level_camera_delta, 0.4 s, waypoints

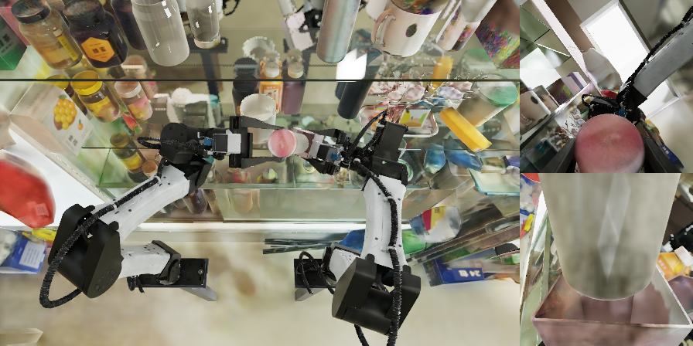R 119 590 395, -85 21 49, 26 -64 73, 61. L 32 463 313, 95 -24 -19, -3 57 -82, 55. Camera 951, 0 88 47, 100 0 0

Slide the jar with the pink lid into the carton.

R500500500500500500499 L504511506501501500478
